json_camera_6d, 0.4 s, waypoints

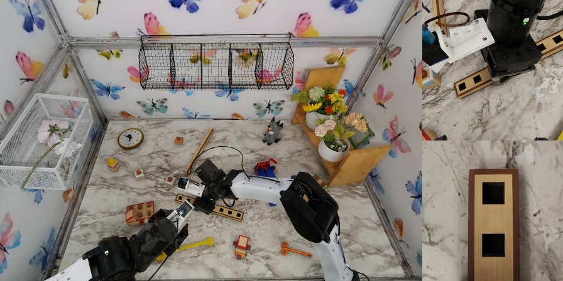R -49 229 919, -47 45 76, 31 -72 62, 53. L -97 228 719, 34 -17 93, 75 65 -15, 54. Camera 867, 0 -65 -76
{"right": {"position": [-0.049, 0.229, 0.919], "rotation": [-0.827, -0.527, -0.194, 0.312, -0.719, 0.621], "gripper": 0.053}, "left": {"position": [-0.097, 0.228, 0.719], "rotation": [0.572, -0.745, -0.342, 0.748, 0.645, -0.154], "gripper": 0.054}}

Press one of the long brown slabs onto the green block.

{"right": {"position": [-0.049, 0.228, 0.920], "rotation": [-0.826, -0.528, -0.194, 0.314, -0.719, 0.620], "gripper": 0.015}, "left": {"position": [-0.097, 0.229, 0.719], "rotation": [0.572, -0.745, -0.342, 0.748, 0.645, -0.154], "gripper": 0.054}}
